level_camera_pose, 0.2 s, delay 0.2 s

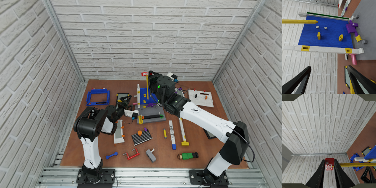R 57 517 544, -29 10 95, 7 99 -9, 21. L -64 771 545, 60 6 80, 5 99 -11, 88. Camera 897, 1 78 62, 100 -1 0
R514629386471510595507599491021 L484693386560506580505599489088

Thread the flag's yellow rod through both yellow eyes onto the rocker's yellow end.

R513625388471502596500600498010
